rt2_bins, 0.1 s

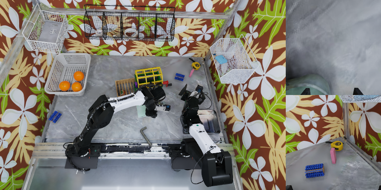R 321 -345 203, 92 -37 -13, -38 -91 -13, 92. L 224 -120 58, -4 -29 -96, -99 15 0, 46. Camera -161 -26 981, 49 -2 -87, 0 -100 2

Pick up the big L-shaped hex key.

0 128 128 128 128 128 128 0 121 129 128 129 127 119 127
